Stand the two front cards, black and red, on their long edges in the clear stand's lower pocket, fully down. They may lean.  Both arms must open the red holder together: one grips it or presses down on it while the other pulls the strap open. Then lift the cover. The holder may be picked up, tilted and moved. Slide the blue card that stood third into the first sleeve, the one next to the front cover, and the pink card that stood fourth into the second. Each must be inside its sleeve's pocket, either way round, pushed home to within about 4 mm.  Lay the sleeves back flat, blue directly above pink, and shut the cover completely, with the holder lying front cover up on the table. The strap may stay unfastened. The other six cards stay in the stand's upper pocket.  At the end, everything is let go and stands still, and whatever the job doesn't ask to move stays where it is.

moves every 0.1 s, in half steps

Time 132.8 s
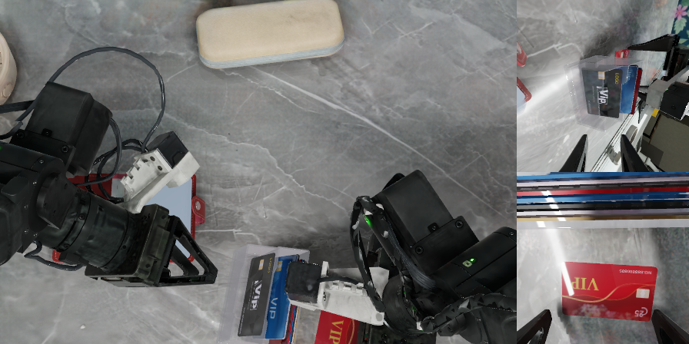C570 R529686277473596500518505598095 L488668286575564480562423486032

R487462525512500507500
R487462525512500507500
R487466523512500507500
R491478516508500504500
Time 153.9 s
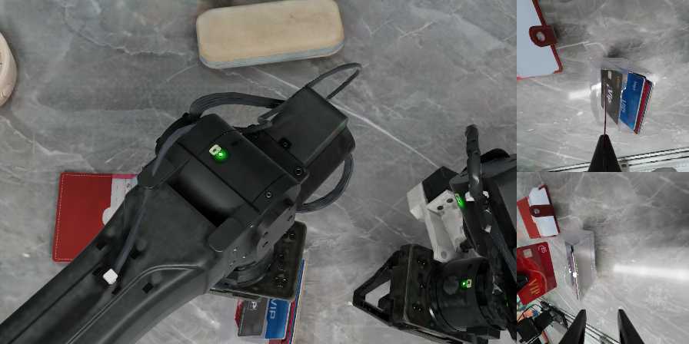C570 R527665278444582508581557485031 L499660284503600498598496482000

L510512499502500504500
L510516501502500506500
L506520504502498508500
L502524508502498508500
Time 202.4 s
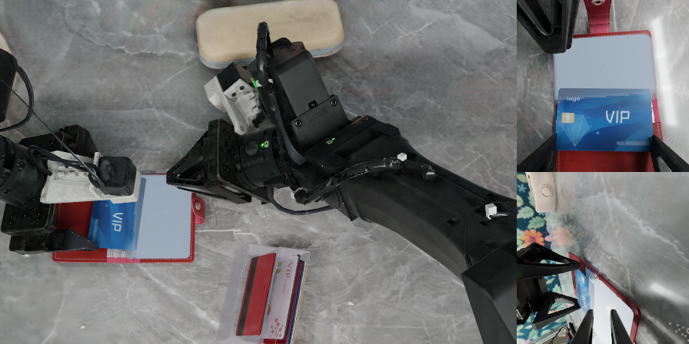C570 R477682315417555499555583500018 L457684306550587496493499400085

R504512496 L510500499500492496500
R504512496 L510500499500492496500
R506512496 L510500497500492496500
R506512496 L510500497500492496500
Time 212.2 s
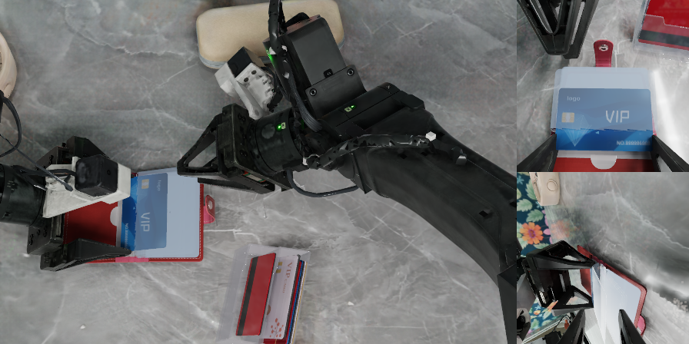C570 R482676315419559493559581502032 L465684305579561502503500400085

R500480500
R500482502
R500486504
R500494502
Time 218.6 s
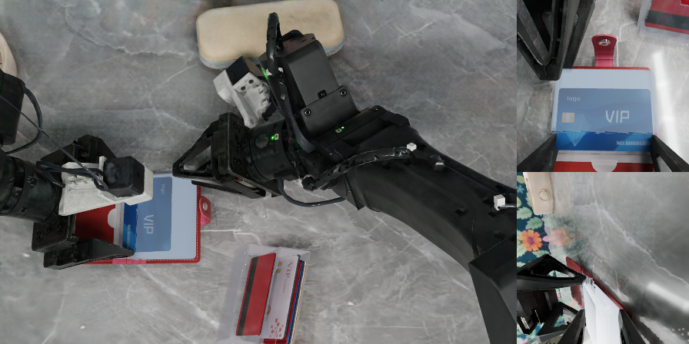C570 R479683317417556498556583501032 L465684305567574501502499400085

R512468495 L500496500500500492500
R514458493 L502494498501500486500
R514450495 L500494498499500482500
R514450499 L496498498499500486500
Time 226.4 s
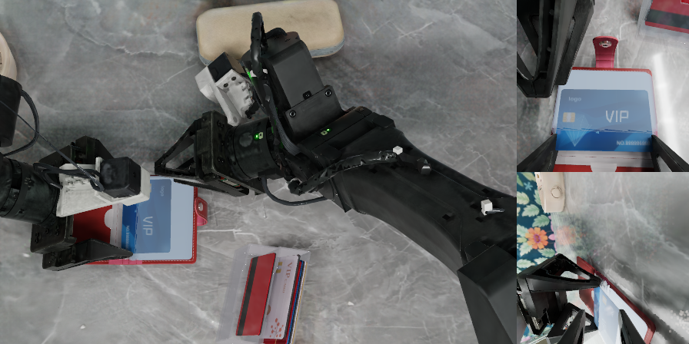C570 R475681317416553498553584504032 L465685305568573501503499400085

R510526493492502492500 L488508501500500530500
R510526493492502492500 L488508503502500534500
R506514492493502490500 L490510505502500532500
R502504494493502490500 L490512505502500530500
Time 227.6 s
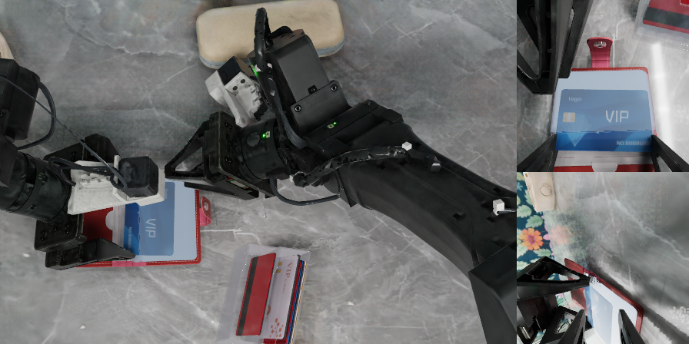C570 R478681316418558496558582498032 L466683304560580499502497400085

R516454497 L491508512506498500500
R510448499504498502500 L491506510504498492500
R496430508511496511500 L488512507503498486500
R494432508512496509500 L486520505501500484500
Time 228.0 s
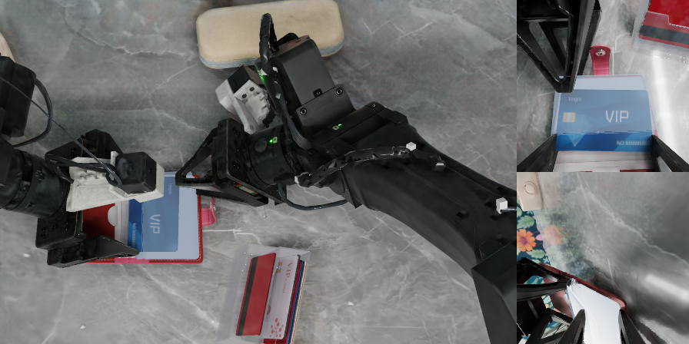C570 R480683314420560494560580496032 L468680304565576500502498400085

R494432508512496509500 L484522505501500478500
R495434510512498509500 L484520507503500474500
R495440510510498507500 L486524507504500472500
R495454510510498507500 L486532507501500474500
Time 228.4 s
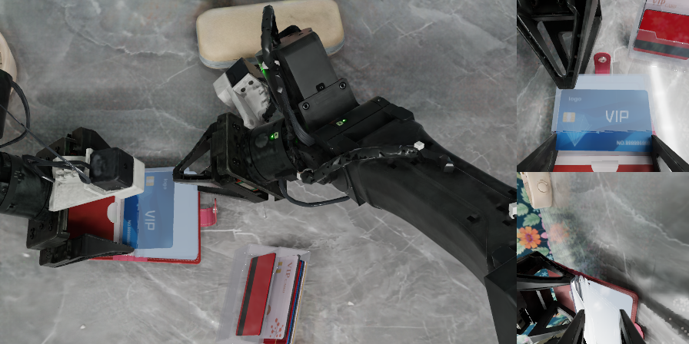C570 R480679314420559495559580498033 L467677304575566501502500400085

R495466510508498506500 L484540505501498480500
R496476508506500504500 L484546501499498484500
R496482506504500504500 L480552501499498490500
R496484506 L478558501496498494500
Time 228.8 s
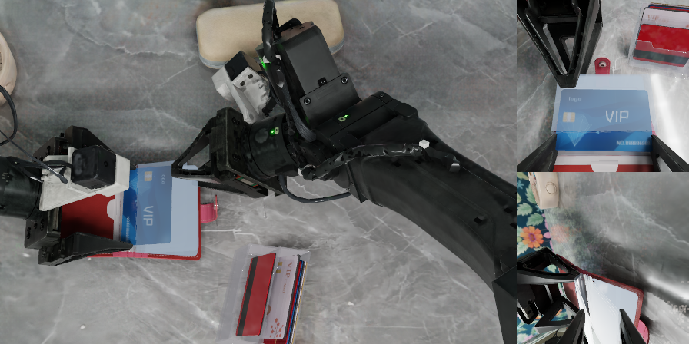C570 R480677315419559496559581499033 L466677305581558502502502400085

R498488506 L478558499
R498490504 L480558497494498502500
R496490504 L482556495494498506500
R496490504 L484556493494498506500
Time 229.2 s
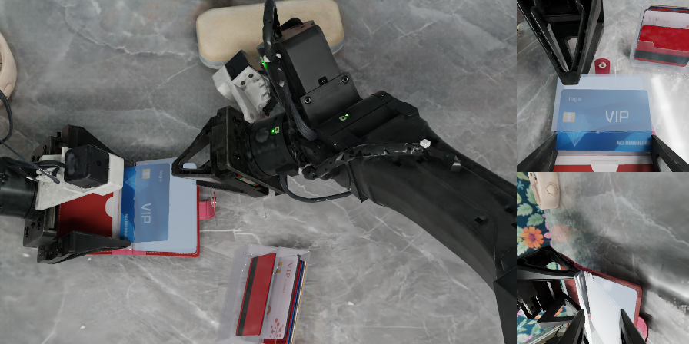C570 R480677315419559496559581499033 L466677306583556503502503400085

R496490504 L482556493492498506500
R496490504 L482556493492498508500
R496492502 L484552491490498507500
R494492502 L491542489492500508500
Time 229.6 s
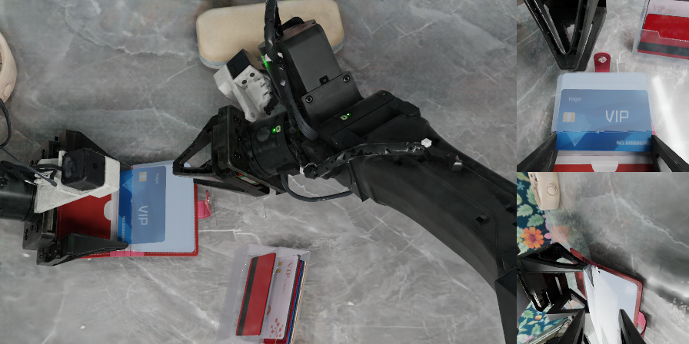C570 R480676315419559496559581499033 L465681306583555503503501400085

R494492502 L494526492496500508500
R494492502 L494514496498500508500
R494492502 L496508498500500508500
R496492502 L496506498
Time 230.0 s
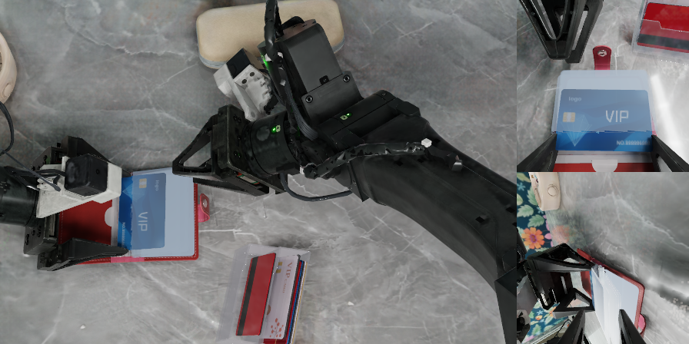C570 R480676315419558496559581499033 L464683305582557502503500400085

R496494500 L498504498
R496494500
R498496500
R498496500 L502496498
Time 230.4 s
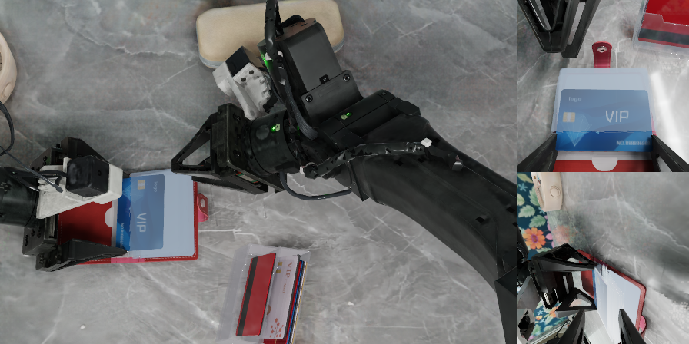C570 R480676316419558497558581500033 L464684305581559502503500400085

L502496498
L502496500
L500496500
L500494500
L500494500
R502494500 L502492500500500494500
R504490500 L504490500500500492500
R502490500 L506486500501500486500
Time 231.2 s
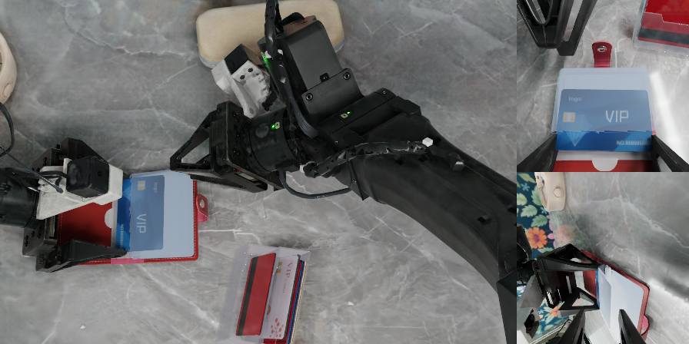C570 R480674316418557497557582501033 L464684305581559502503500400085

R502494498 L508484498501500482500
R502502496 L508482500501500478500
R504508494 L506484500501500476500
R504508494 L502490504501500478500
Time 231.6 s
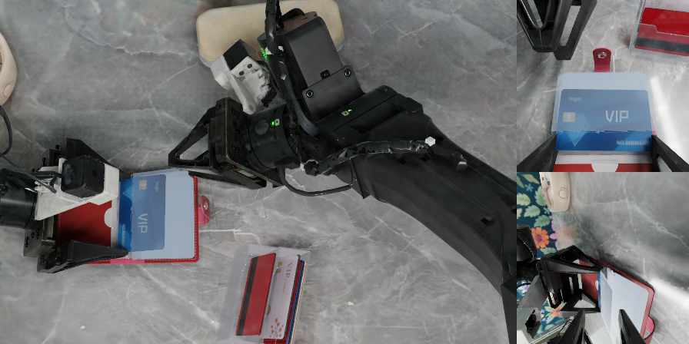C570 R480673316418557497557582501033 L464683305584554502502500400085

R504508496 L500498504501500480500
R504506496 L500502502499500484500
R502506498 L502502502499500488500
R502504500 L502500502501500490500
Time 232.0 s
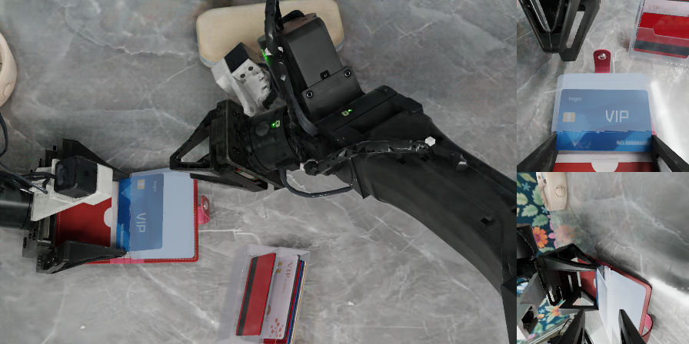C570 R480674316418558496558582500033 L464683305586551502502500400085

L502498502501500490500
L502500502501500490500
L502500502498500492500
hold
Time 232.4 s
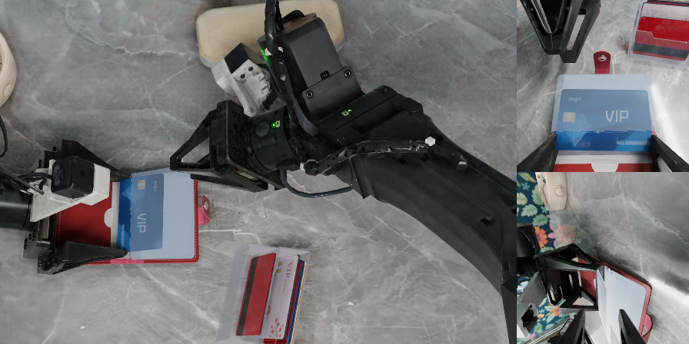C570 R480674316418558496558582500033 L464683305588548502502499400085

hold
L500496504
L500496504
L500498504
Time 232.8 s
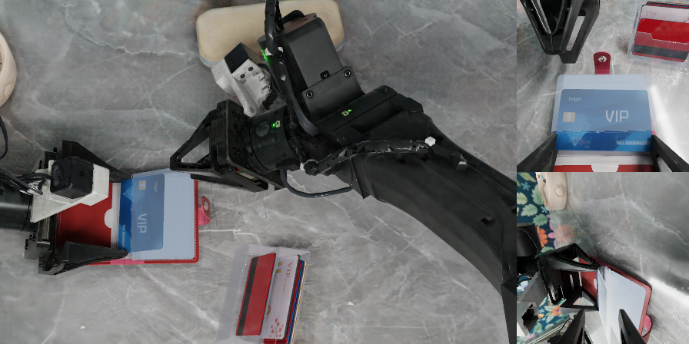C570 R480674316418558496558582500033 L464683305588547502502499400085

L500498504
hold
hold
hold
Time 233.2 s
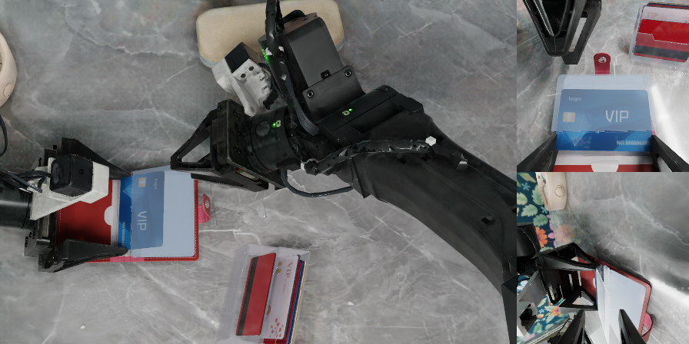C570 R480674316418558496558582500033 L464683305588547502502500400085

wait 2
R494508500
R490512501500496500500
R486518501
R482524501
R482544493494496498500
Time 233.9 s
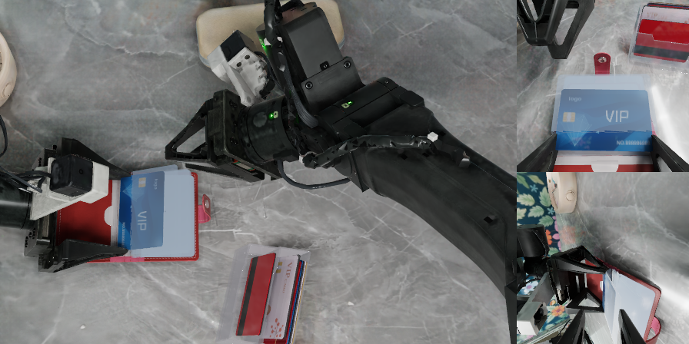C570 R479671318417556498556583503033 L464683305588547502502500400085

R482554493492496496500
R486550493494498496500
R484544491494498498500
R481540487
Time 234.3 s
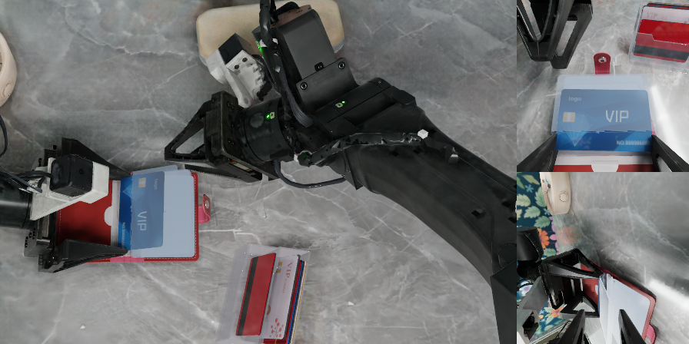C570 R478674318418557497557582502033 L464683305588547502502500400085

R481540487
R477542487
R477544489
R478540491
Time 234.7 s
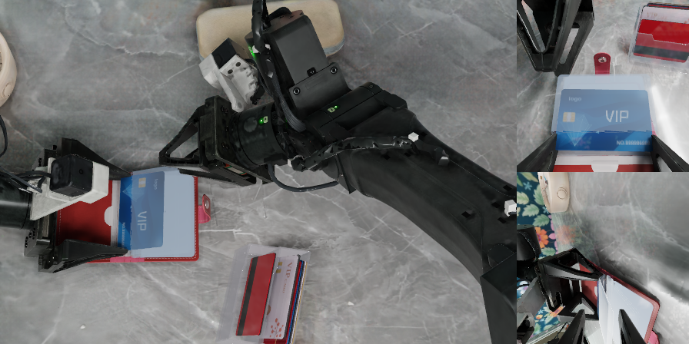C570 R477675318418556496556583502033 L464683305588547502502500400085

R482536493
R486532493
R488530493
R488532493
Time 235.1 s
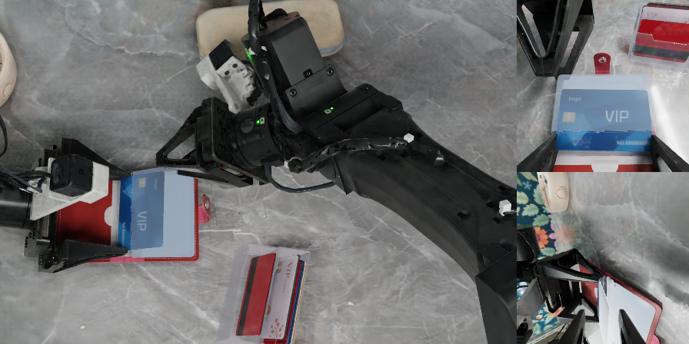C570 R476676317417556496556583502033 L464683305588547502502500400085

R490532493
R492530494
R494520496
R498508500
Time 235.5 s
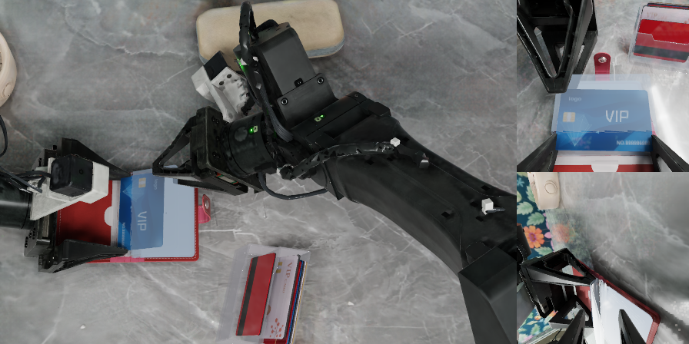C570 R474680316418557494557582501033 L464683305588547502502500400085

hold
hold
hold
hold
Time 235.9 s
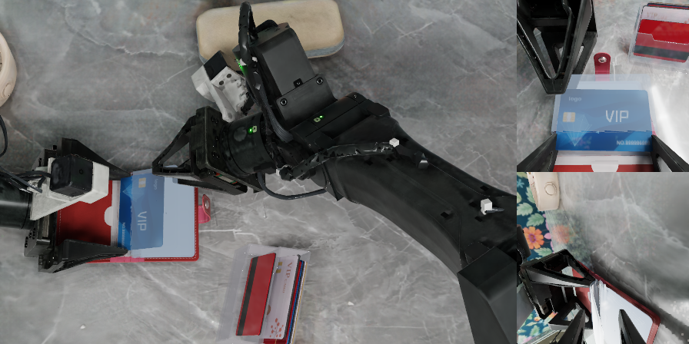C570 R474680317418557495557582501033 L464683305588547502502500400085

hold
L498502500502500504500
L498506502502500506500
R502504500 L500508502501500512500
R502508500 L500510502501500516500
R502512498 L500510502501500520500
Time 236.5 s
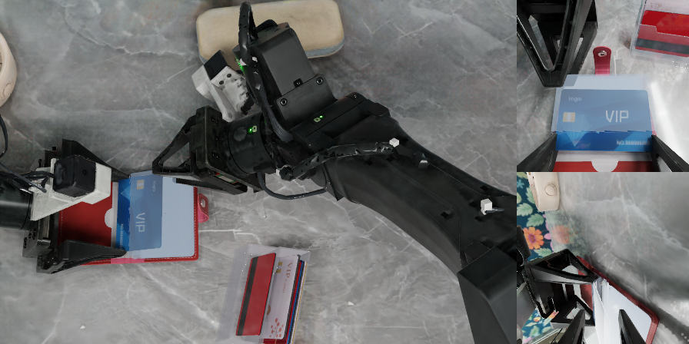C570 R474680317418557495557582501033 L463684305586551502503499400085

R504516498 L502506504503500520500
R506520496 L506502504503500520500
R508524494 L504502504503500522500
R510528493 L502496502503500520500
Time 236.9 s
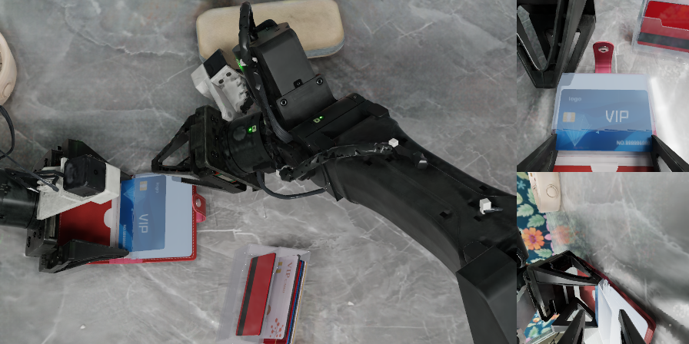C570 R474680317418557496557582502033 L464685305583555501503498400085

R510528493 L504492502505500520500
R511530491 L502492500503500516500
R513530491 L502492500503500512500
R513528491 L502492500503500510500
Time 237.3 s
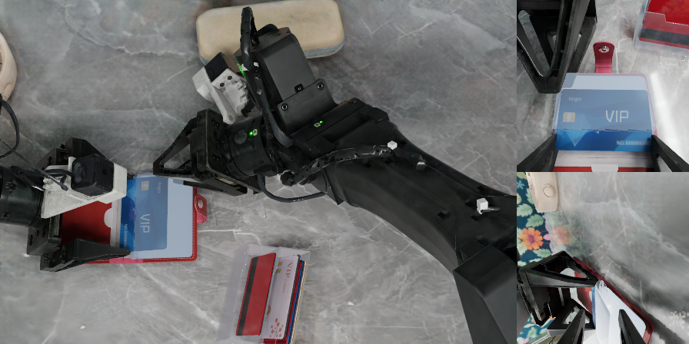C570 R474681317418557496557582502033 L464685305581559501503498400085

R512524493 L502492500504500508500
R513524491 L502492500504500508500
R513524491 L502492500504500508500
R511524491 L500492500504500506500
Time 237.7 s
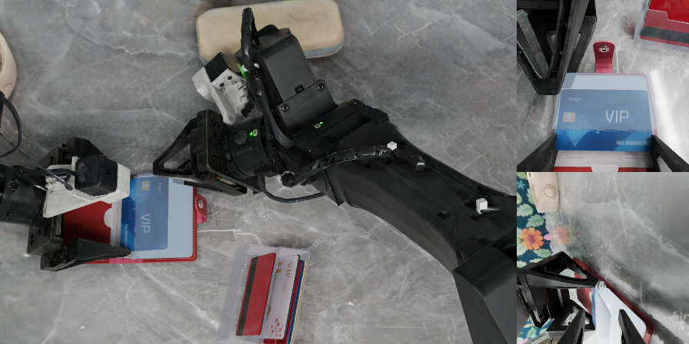C570 R474681317417556497556583503033 L464685305579561501503499400085

R511524491 L500492500
R511524489496498496500 L502494500
R509522488494498496500 L502494498
R509522488494500494500 L502494498
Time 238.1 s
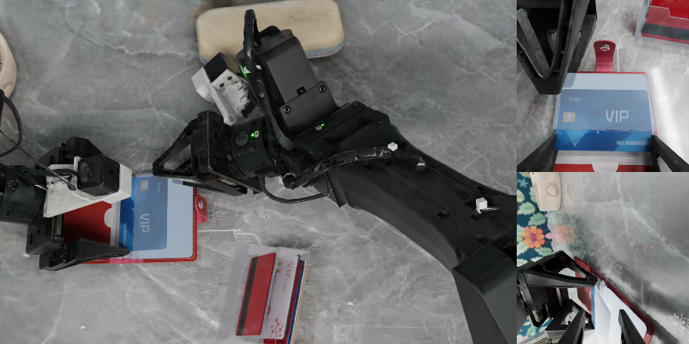C570 R474681317417555496555583504033 L464685305578563502503499400085

R511522491494500494500 L502496500
R509522490492500494500 L504496500
R511522491492502494500 L504496500
R509522490492502492500 L504496500
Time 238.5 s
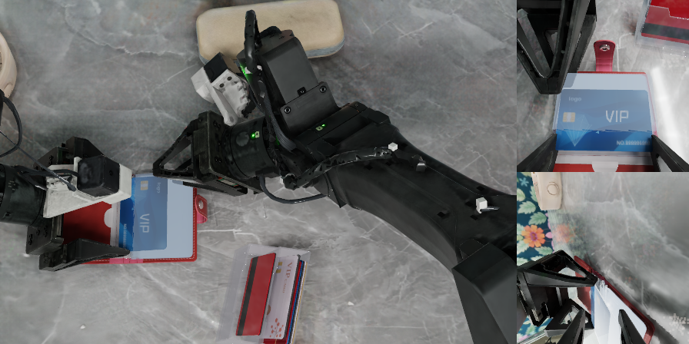C570 R474681317416555496554584505032 L464685305578563502503500400085

R509520490492502494500 L502496500
R508520492492502494500 L502496500
R508518494494502494500 L502496500
R508518492494502494500 L502496500
R506516492494502494500 L502496500
R506516492494502494500 L502496500
R508516494494502494500 L502496500
R508516494494502494500 L502496500
R508516494494502494500 L502496500
R506516492494502494500 L502496500
R508516494494502494500
R508516494494502494500
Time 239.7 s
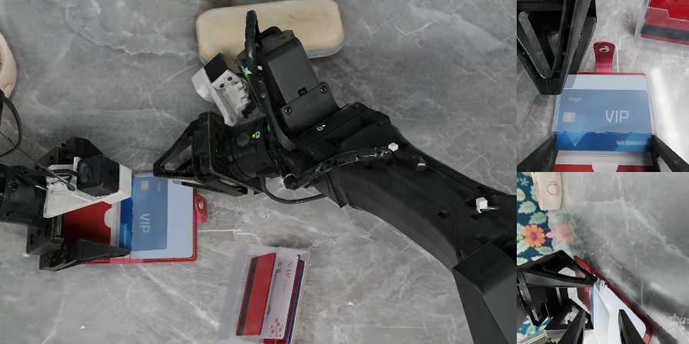C570 R474681317416555496554584505032 L464685305578562502503500400085

R508516494494502494500
R508516494494502494500
R508516494494502494500
R508516494494502494500
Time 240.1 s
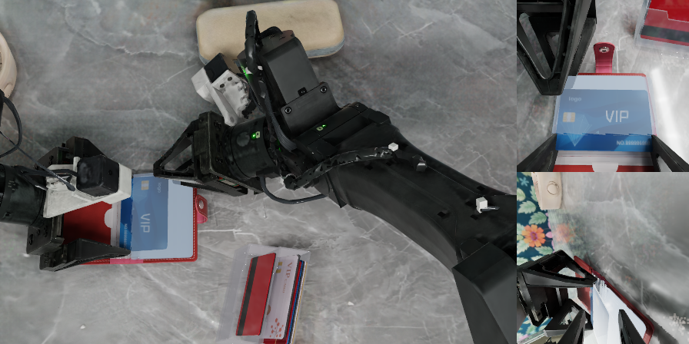C570 R474681317416555496554584505032 L464685305578562502503500400085

R506516494494502494500
R508516494494502494500
R508516494494502494500
R508516494494502494500
R506516494494502494500
R506516494494502494500
R508516494494502494500 L500500500500500500514
R508516494494502494500 L500500500500500500510
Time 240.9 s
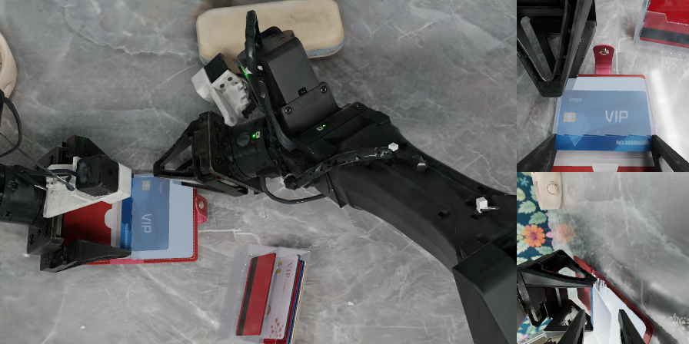C570 R474681317416554496554584505032 L465684305580561502503500400091

R508516494494502494500 L500502500500500500507
R508516494494502494500 L494508502
R508516494494502494500 L492510502500498508500
R508516494494502494500 L492512502500498508500
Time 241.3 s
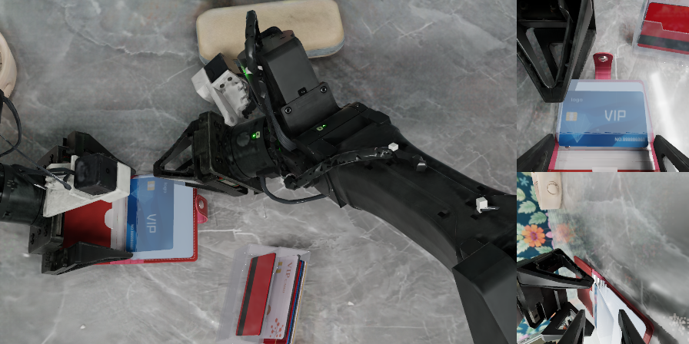C570 R474681317416554496554584505032 L465683305581559502503500400094

R506516494494502494500 L488500501500498508500
R508516494494502494500 L482490501500498508500
R508516494494502494500 L480482501496494508496
R508516494494502494500 L482476501492490508500
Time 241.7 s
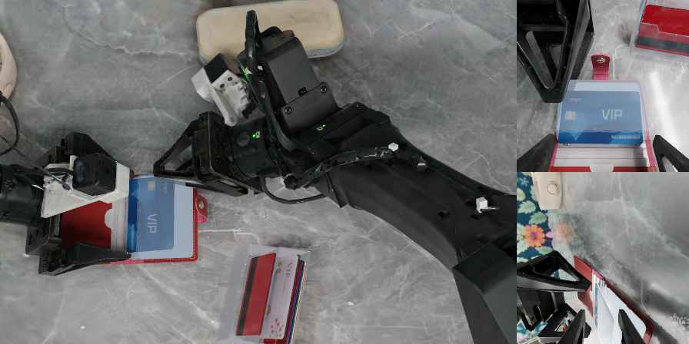C570 R474681317416554496554584505032 L465681304580560502503499400092

R506516494494502494500 L480480505481478511485
R506516494494502494500 L482486507473468513487
R508516494494502494500 L482492507465460514481
R508516494494502494500 L484498503461456514488
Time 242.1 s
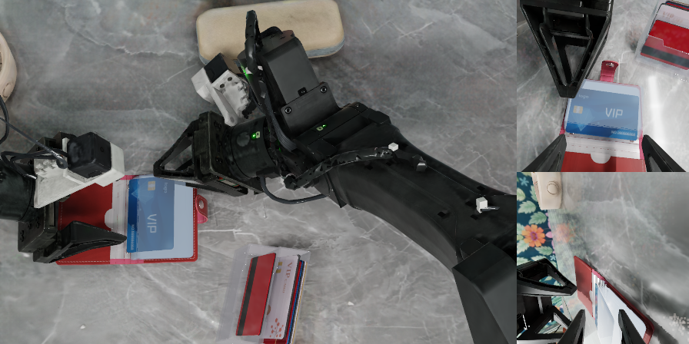C570 R474681317416554496554584505032 L464677305577563505515489402069

R508516494494502494500 L486504501457454514482
R508516494494502494500 L486508501457452516487
R506516494494502494500 L488508503457452516481
R508516494494502494500 L490510503459452516487
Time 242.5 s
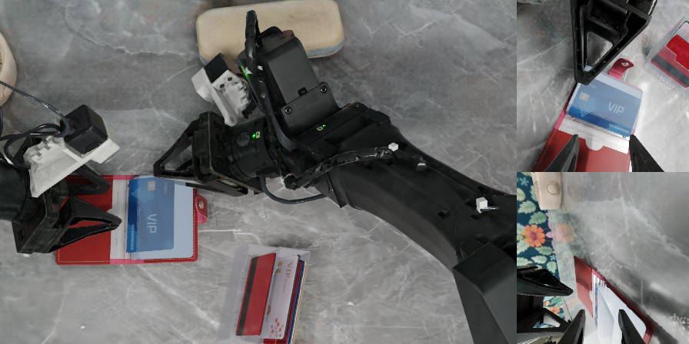C570 R474681317416554496554584505032 L462676306573568508537472411045

R508516494494502494500 L494510502459454516491
R508516494494502494500 L496512502459454516500
R506516494494502494500 L494512502459452516500
R508516494494502494500 L494510502459452516500
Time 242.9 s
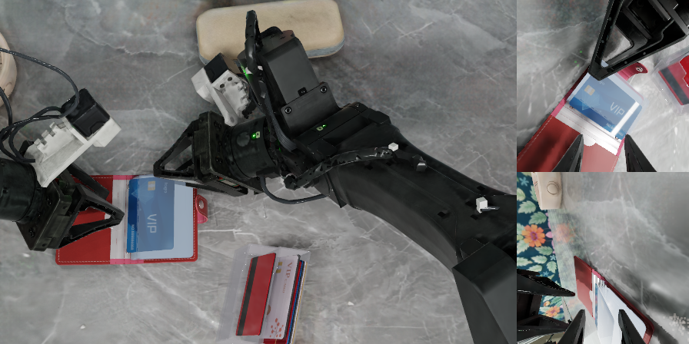C570 R474681317416554496554584505032 L462676305567574509555458428040

R508516494494502494500 L494506504461452516500
R508516494494502494500 L496504508463452518500
R506516494494502494500 L495502512463452518500
R506516494494502494500 L495502512465452518500
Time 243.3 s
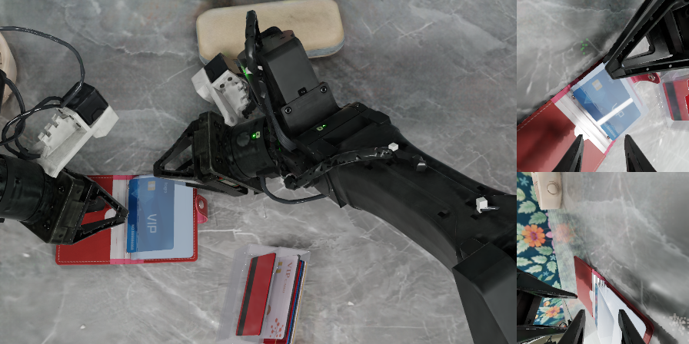C570 R474681317416554496554584505032 L463677305562578508569451447040

R508516494494502494500 L495504510463452516495
R508516496494502494500 L494510506461452518495
R508516494494502494500 L494512508461452518500
R508516494494502494500 L494518506459454518500
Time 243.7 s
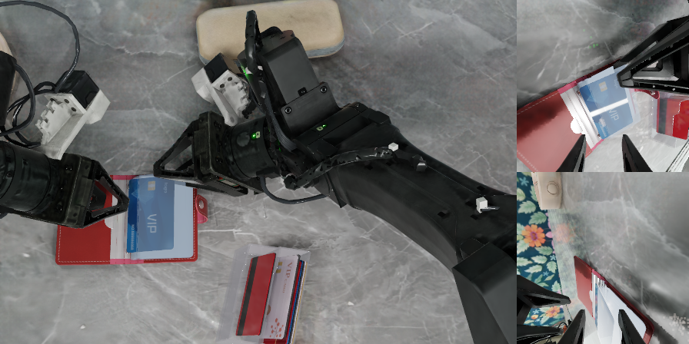C570 R474681317416554496554584505032 L463674307556583507581448474035

R508516494494502494500 L494526502457454518500
R508516494494502494500 L494536498453452517500
R506516494494502494500 L494542496463464516500
R506516494494502494500 L494544496475476513500
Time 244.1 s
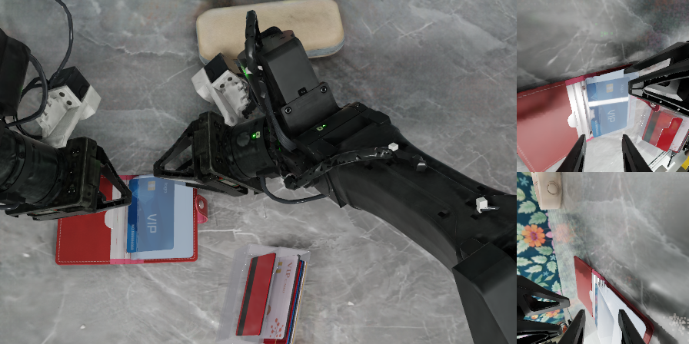C570 R474681317416554496554584505032 L464674307552586503586448498035

R506516494494502494500 L494544498485488511500
R508516494494502494500 L496544502489492509500
R508516494494502494500 L496544502491496510500
R508516494494502494500 L496542502491496510500
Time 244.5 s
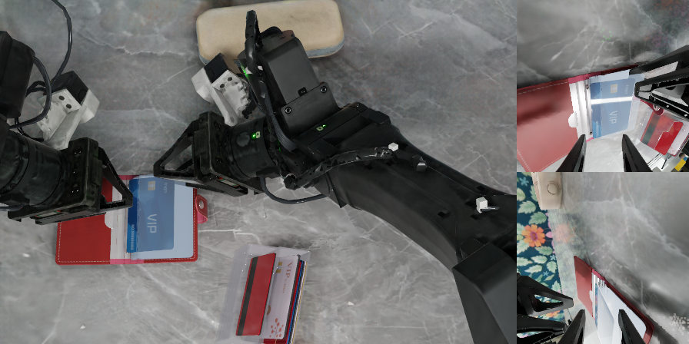C570 R474681317416554496554584505032 L464676307551586502586449503035

R508516494494502494500 L494538502493498510500
R508516494494502494500 L494536502495498510500
R506516494494502494500 L494534502495498510500
R508516494494502494500 L494534502495498510500
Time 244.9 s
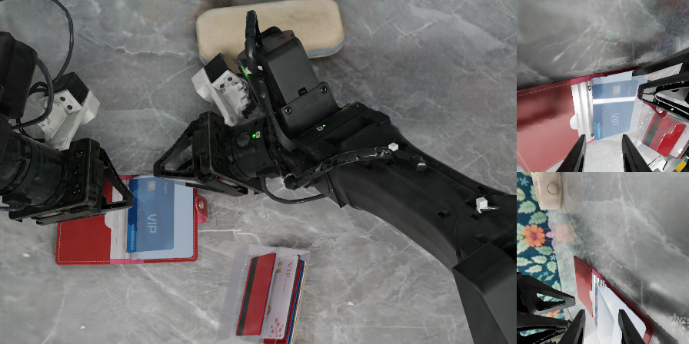C570 R474681317416554496554584505032 L464677307550587502587450503035

R508516494494502494500 L496530502496498508500
R508516494494502494500 L496520502496498504500
R508516494494502494500 L498508502
R508516494494502494500
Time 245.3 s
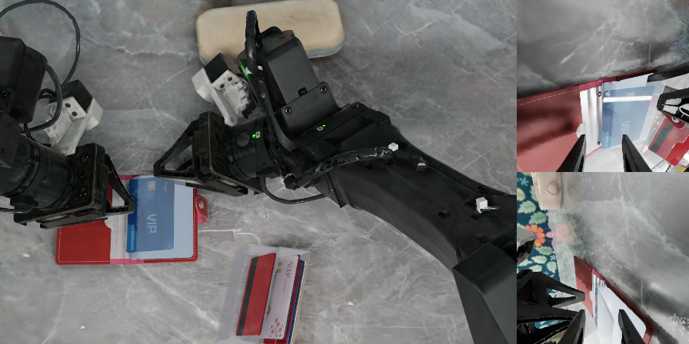C570 R474681317416554496554584505032 L463680307547588500588453505035

R508516494494502494500
R506516494494502494500
R506516494494502494500
R506516494494502494500 L506502500
R508516494494502494500 L512508501
R508516496494502494500 L518512501500502500500
R508516494494502494500 L522516499
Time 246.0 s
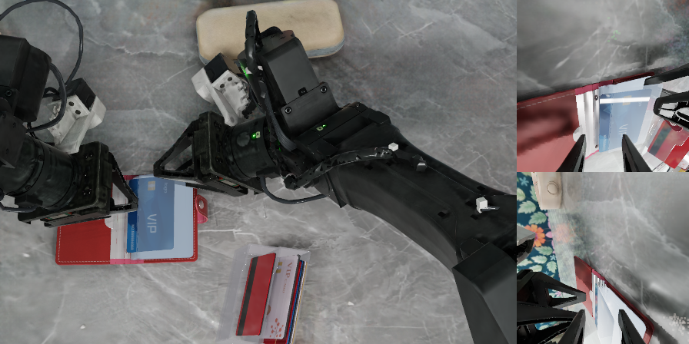C570 R474681317416554496554584505032 L465681307548588501588452505035

R508516494494502494500 L522514497
R506516494494502494500 L522510499
R508516494494502494500 L520504501
R508516494494502494500 L520504501
